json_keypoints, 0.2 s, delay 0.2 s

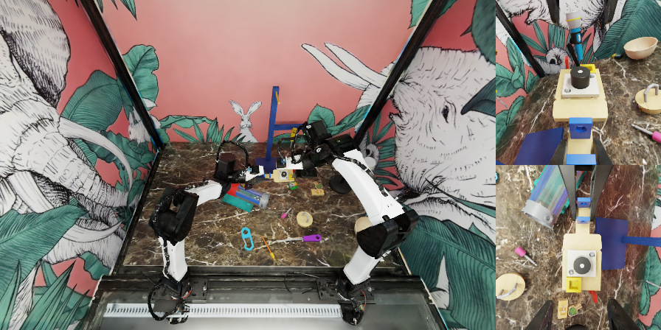R 362 -122 266, 30 35 -89, 93 8 35, 48. L 390 -22 184, 12 -98 -17, -93 -6 -35, 20. Camera -106 52 886, 62 0 -78, 0 -100 0
{"right": {"points": [325.8, -163.6, 372.8, 330.4, -124.4, 254.5, 393.5, -119.3, 278.0]}, "left": {"points": [374.6, 95.4, 205.1, 370.9, -23.0, 177.4, 408.1, -20.7, 191.4]}}

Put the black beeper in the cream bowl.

{"right": {"points": [334.9, -155.0, 358.9, 341.6, -115.0, 241.2, 403.0, -110.8, 264.6]}, "left": {"points": [374.6, 95.4, 205.1, 380.3, -22.4, 181.0, 399.0, -21.3, 188.0]}}
